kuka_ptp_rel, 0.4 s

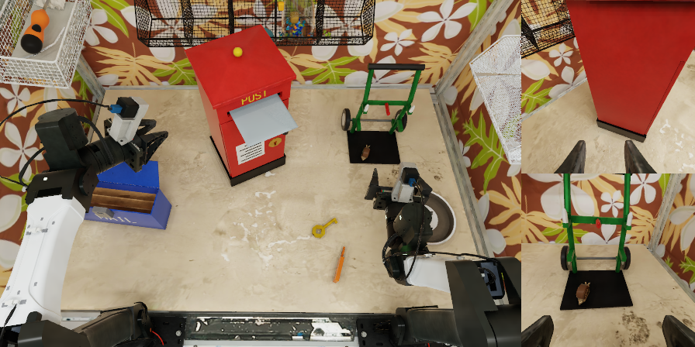R joints 4 85 11 66 13 -2, 360 -315 123, 98 -15 -15, -14 -99 8, 92. L joints 9 75 65 -21 45 29, 385 243 288, 70 -61 -37, -68 -73 -9, 36. Camera -5 10 855, 45 2 -89, 1 -100 -2

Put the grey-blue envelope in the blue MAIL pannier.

L: PTP_REL {A1 -3.26, A2 0.20, A3 -5.33, A4 12.19, A5 8.31, A6 15.92}
